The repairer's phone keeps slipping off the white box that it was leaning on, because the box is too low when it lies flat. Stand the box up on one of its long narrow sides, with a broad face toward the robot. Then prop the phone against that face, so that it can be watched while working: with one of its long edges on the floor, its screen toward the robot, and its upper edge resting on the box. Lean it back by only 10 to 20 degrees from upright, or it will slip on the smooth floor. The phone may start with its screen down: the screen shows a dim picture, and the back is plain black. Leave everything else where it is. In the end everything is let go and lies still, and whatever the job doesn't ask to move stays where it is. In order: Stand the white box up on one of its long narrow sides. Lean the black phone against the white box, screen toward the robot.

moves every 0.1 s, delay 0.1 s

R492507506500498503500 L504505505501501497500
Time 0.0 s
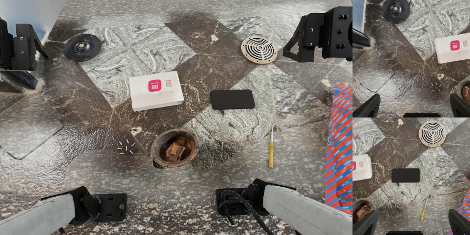C567 R569560312497588548600502504094 L432562307499589545600499504094

R485513512499496506500 L508509509502502495500
R476522517498494509494 L512519514501502491495
R470526522497494511494 L516523518500503489495
R468528522497494512500 L518524520500503487500
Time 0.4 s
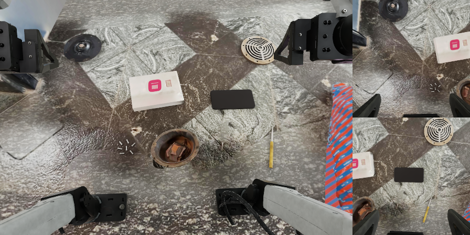C567 R565567315490590543599506509089 L434568308503590543600495503090

R467527523497495513495 L520526523500503486495
R467526523498495514495 L521528523501503485495
R465526523498495514500 L522528523501503485500
R472520519499496512500 L519519519502503487500
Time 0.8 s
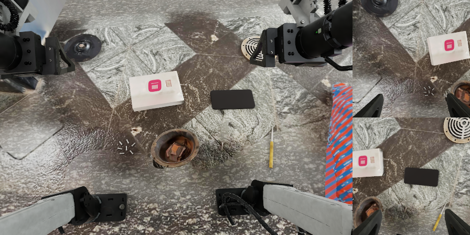C567 R556577320479590537597517515084 L437578313514591539599484502085

R471520519499496512495 L520518520502503487495
R470521519499496513495 L521520520502503486495
R465526520497494514500 L523527520501503485500
R471521517497495512500 L520522517501502487500
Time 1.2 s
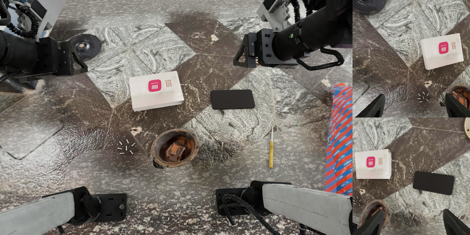C567 R548585325469589533595526519079 L441586318524589538597474500081

R470521518497495512500 L520521518501502486494
R469521518498495513500 L521520520502503486494
R464527518496494514500 L522525521501503484500
R470522514496495512500 L520521516500503486500
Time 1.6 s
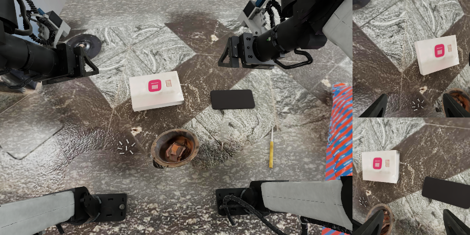C567 R541593330459587527591535523079 L445595322533587537593464500075

R470521515497495513491 L521520516501503486495
R468521516497495514491 L522520517501503485495
R464526518496494515495 L524525519501503484500
R469522513495495512500 L521521515500503486500
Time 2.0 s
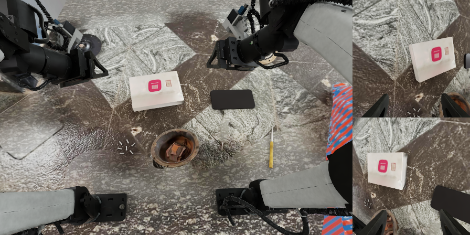C567 R533601335450584522586544526071 L448603327542584535589455500071

R469520514496495513495 L521519515500503486495
R468517517497494514495 L521517516501503486495
R463520522497493515500 L523522517500503484500
R470513518498495513500 L520518511500503487500
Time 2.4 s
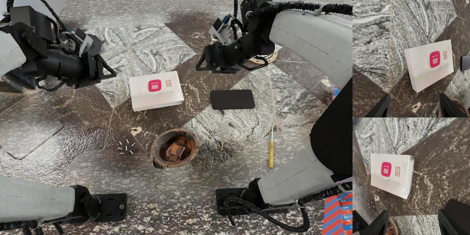C567 R526611339442580514580553528066 L452611331551579533585447499066

R469509520500495513500 L519517511500503487500
R470506519500495513500 L519514511501503487500
R469509520499494513500 L519515511500503487500
R475507514498496511500 L517511506499503489500
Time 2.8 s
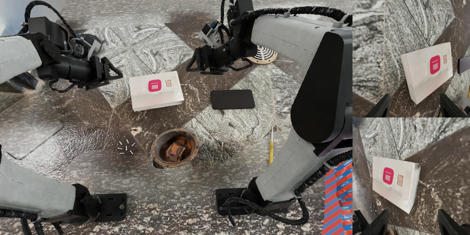C567 R519618344435576509574560530066 L455617335557575532580440499066

R479504510498496510494 L516507505500503490495
R480500510499497510494 L515505505500502490495
R480500512500496509500 L514506505500502490500
R481502509499496508500 L514507504499502491500
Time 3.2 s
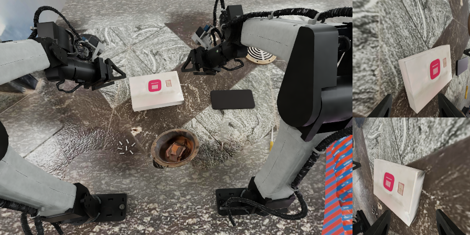C567 R515622346431572506570564531061 L456620337561572533577436498062

R485499506499497507500 L512504501499502492500
R486498506499498507500 L512503501499503493500
R486498506499498507500 L512502501499503493500
R487499506499497507500 L512503501499503493500
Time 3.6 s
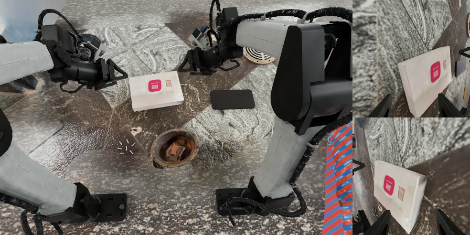C567 R513623347429570505568566532061 L457622338563571532575434498062

R491497503498498505500 L509499500499502494500
R495494500498499504500 L506495499499501496500
R497492499498500503500 L505494498499501496500
R497492499498500503500 L505494498499501496500
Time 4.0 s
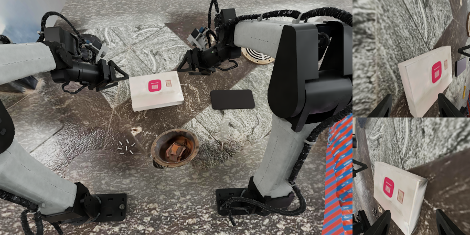C567 R512624348429570504567567532061 L458623338563571531575434498062

R497492499498500503500 L505494498499501496500
R497492499498500503500 L505494498499501496500
R496492499498500503500 L505494498499501496500
R496492499498500503500 L505494498499501496500
R497493500498499503500 L504495499499501497500
R498494499 L503495500
R498495499 L501496501
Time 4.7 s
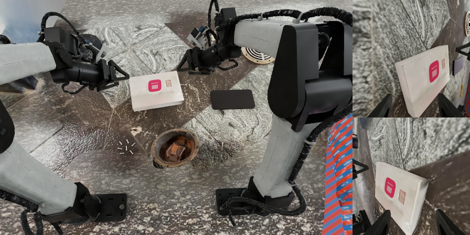C567 R512623348428569505566568532061 L459622337566569531573432498062

R498498497 L500496502
R498499497 L500496503
R498499497 L500496503
R498498498 L500497503
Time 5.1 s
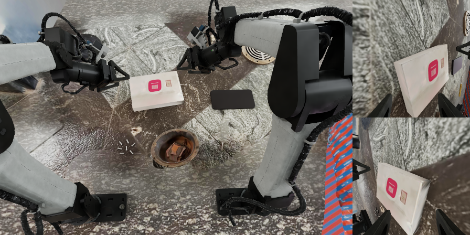C567 R512622348427568504566568532061 L459622337566569530573431498062

R498499498 L500497503
R498500498 L500497503
R498501498 L500497503
R499501498 L500497503
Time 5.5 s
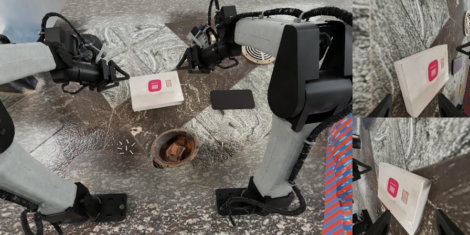C567 R511622348427568504566568532061 L459622338566569530573431498062

R499501498 L500497502
hold
R499501498
R499501498
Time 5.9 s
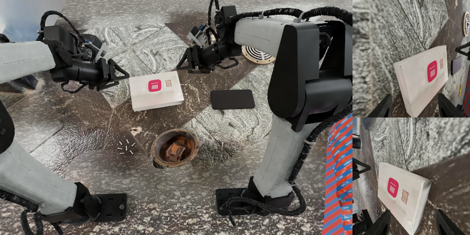C567 R511622348427568504565569532061 L459622338566569531573431498062

hold
hold
hold
R500502500
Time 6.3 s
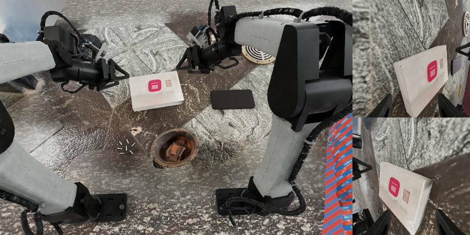C567 R511622348426568503565569531061 L459622338566569531573431498062

hold
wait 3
R497508500501500499500 L503508502
R493517501 L505516504501500500500
R491526500 L507526504
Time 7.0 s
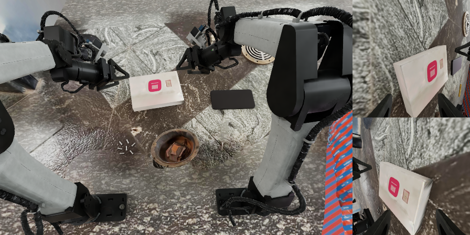C567 R511623348426568502565570531061 L459621338566569531573431498062

R488534499 L509536505500500501500
R486530497501501498500 L512535502
R485523498502502497500 L514529501499499502500
R485512500504502497500 L514519502500498503500
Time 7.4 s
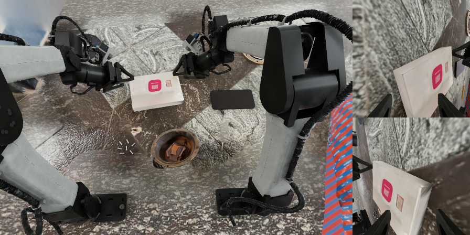C567 R506630346426568500564570531061 L464628340567568530572431496062

R485506502504503497500 L513514504501498503500
R485502499503501500500 L514511502500499501500
R483498496502500502500 L515509500500500499500
R479494492502497505500 L519505497501503496500
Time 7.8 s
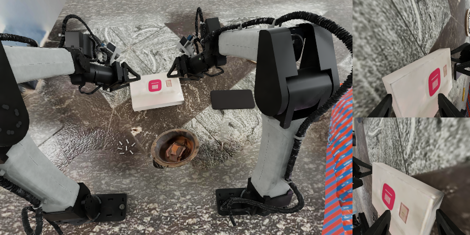C567 R503631346427568501565570531061 L467628341567568531572431496062

R472490487501495508500 L525501495502506493500
R470484485502493509500 L527494494503507492500
R468477483502492511500 L530488493504508491500
R470472479500492510500 L530482490503508491500
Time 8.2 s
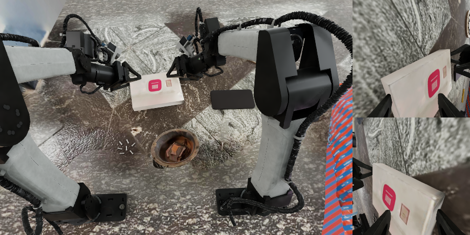C567 R502631346427568501565570530061 L467628341566568531572431497062

R472468476498493510500 L530476488501508490500
R473459476499493510500 L529468486501508491500
R475449477500493510500 L529460486501508491500
R475440478501494510500 L528451488503508491500
R476433480503494510500 L527444490505508491500
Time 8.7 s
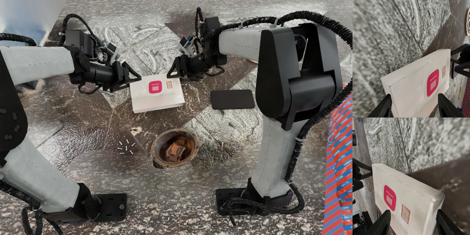C567 R503626343427569499566570528061 L468623338567569528572431499062

R476428482504494511500 L527440491506508491500
R477426484505494511500 L527439491506507492500
R477425484505494511500 L527436492507508491500
R478424483505495512500 L527435492507508491500
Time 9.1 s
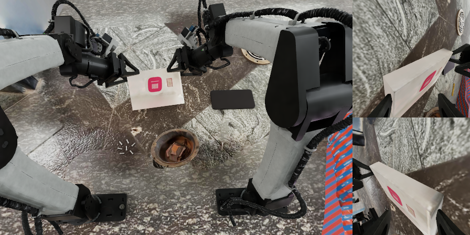C567 R503614343427568501566569529061 L468611337567569529572431498062

R478427483504495512500 L527439493507508491500
R479430483504495512500 L526442492508508491500
R479440488509494512500 L525452495512507492500
R479448491514494513500 L523460499516507493500
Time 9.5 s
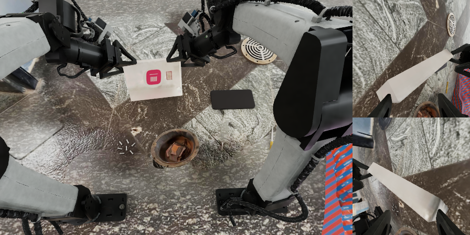C567 R503604343427568503565569531061 L469601337567568531572431496062

R481457492516495512500 L520468500519506495500
R484464493518496511500 L517476501520506497500
R487475491513496509500 L515487499514505497500
R488482492508497507500 L513493499509504497500
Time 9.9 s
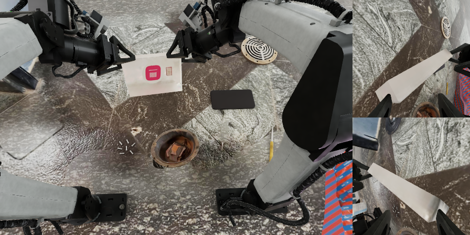C567 R504601342425566508564568536061 L469598336566566536573432490062

R489485494505497505500 L512496499506504498500
R490487494504498505500 L511497498504503498500
R491488493503498504500 L510498497504503498500
R492491493502498504500 L509500496502503498500
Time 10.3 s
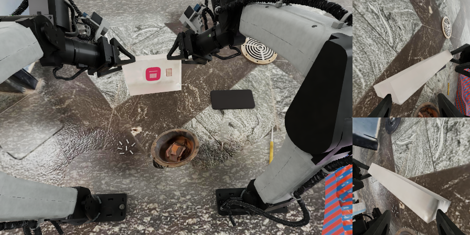C567 R504601341426566508564568536061 L468599336566566536573433491062

R494493493501498503500 L509502495501503498500
R495495492500499502500 L508503496500502498500
R495496492 L507504495
R495496493 L507504495
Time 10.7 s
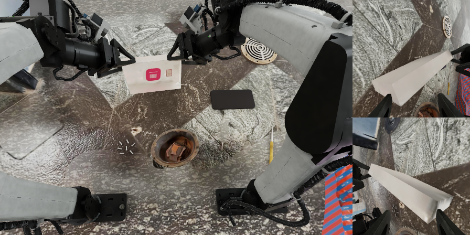C567 R504602341426567508565568536061 L469599336566567536573432491062

R495496493 L507504496
R495495493 L507503496
R495495493 L507502497
R495495493 L507502497
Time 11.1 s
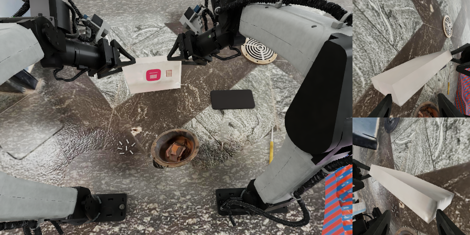C567 R504602341426567508565568536061 L469599335566567535573432492062

R495495493 L508502497
R495495493 L507502497
R494494494 L507502497
R494494494501499503500 L507502497
R494493495502499503500 L507502497
R494492496502499503500 L507502497
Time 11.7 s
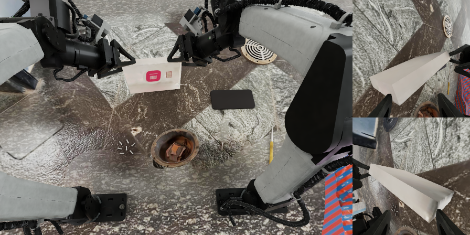C567 R504603340426567507565568535061 L469600335566567535573432492062

R494490497502499503500 L507501498
R494489498503499503500 L506498500502502499500
R494489498503499503500 L505496502503502499500
R493489497503499503500 L505495503503501499500
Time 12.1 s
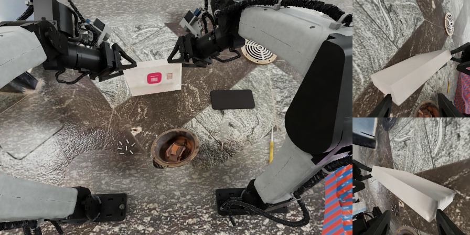C567 R504603340426567507565568534061 L469601334566567533573432493062

R493489497503499503500 L505495503503501499500
R491478500509498506500 L506484507511502498500
R487467503516496509500 L507474512518503498500
R486464501520496510500 L507471509522504498500
R485460498524496510500 L508468506525504499500
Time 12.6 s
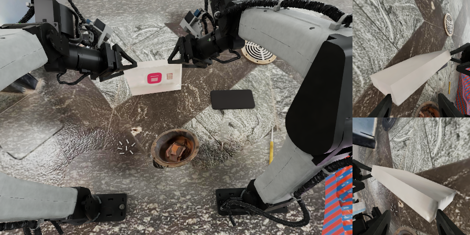C567 R504602340426566510564567538061 L469600334566565538573433488062

R484461495525495510500 L509469503526504499500
R483463494525495509500 L509471503526504500500
R483474495521495507500 L508481503521504500500
R484484495518495505500 L507489503517503500500
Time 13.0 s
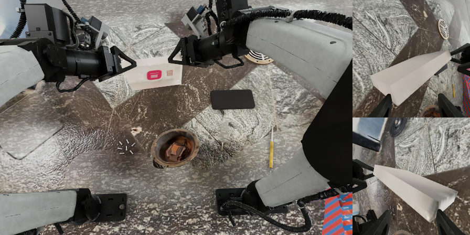C567 R505600338424563518563563546061 L470598333565560546574436480062

R484492497513495505500 L507496505512503500500
R483496499511495505500 L507500507510504500500
R483494501511495506500 L506498509510503500500
R483495501510495506500 L506499510510503500500
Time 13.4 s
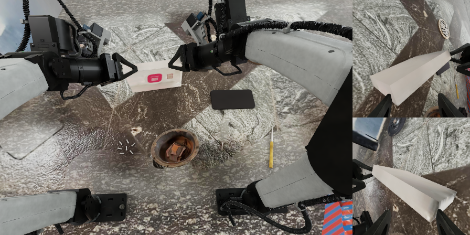C567 R505603337425563520564561547061 L470602332565560547574436478062

R487496502509496504500 L503501509508502501500
R490495504508498502500 L499501510506500502500
R505493506505499502500 L488500505503499501500
R519493507502501502500 L478501499499499501500
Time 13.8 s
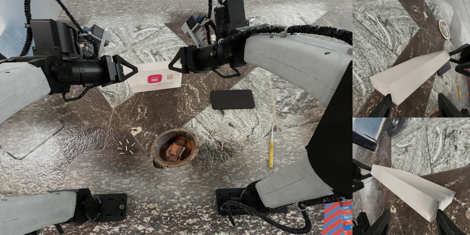C567 R505605338425562521564561548061 L469603332565559548574437477062

R519493506 L478501498
R528490507502498500500 L474495496502500502500
R533487509504496498500 L471488496506501505500
R541484511507490494500 L476483496513503508500
